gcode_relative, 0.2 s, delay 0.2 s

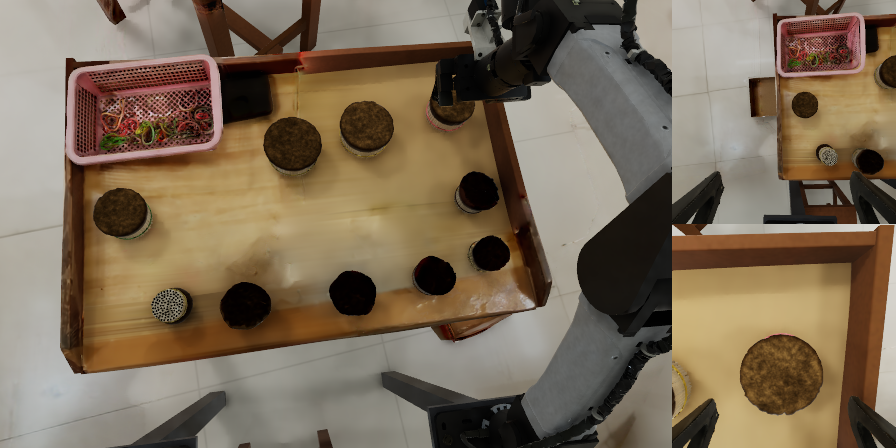R 513 -278 87, 33 1 -94, 4 -100 0, 93. L 271 314 323, 50 2 -87, 1 -100 -1, 93. Camera 159 21 636, 26 -12 -96, -10 -99 10

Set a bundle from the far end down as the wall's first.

T1 G91 G1 X-0.6 Y-0.1 Z0.5 A0.0 B0.1 C0.1 S93.2
